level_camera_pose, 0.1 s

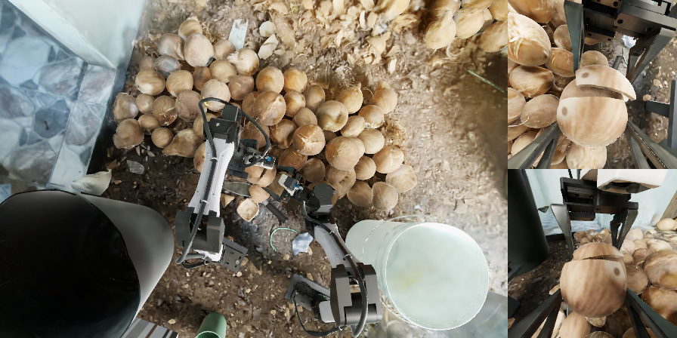R 63 808 48, -86 19 48, 49 3 87, 82. L -3 786 92, 43 87 -25, -30 -12 -95, 82. Camera 1045, 0 100 10, 100 0 0
R516702262414519548549503587082 L499696273543587475470488405082

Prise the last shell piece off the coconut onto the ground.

R523702259415519549551502586069 L499696273543587475470488405066
